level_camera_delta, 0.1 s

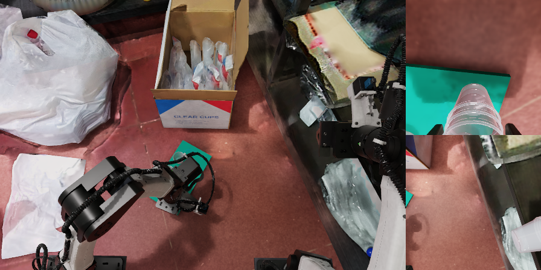R 291 588 251, 1 87 50, 100 -1 0, 94. L -94 998 196, -1 100 -1, -38 -1 -93, 47. Camera 1055, 0 92 39, 100 0 0

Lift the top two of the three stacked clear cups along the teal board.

R500500500 L502501500500500501495
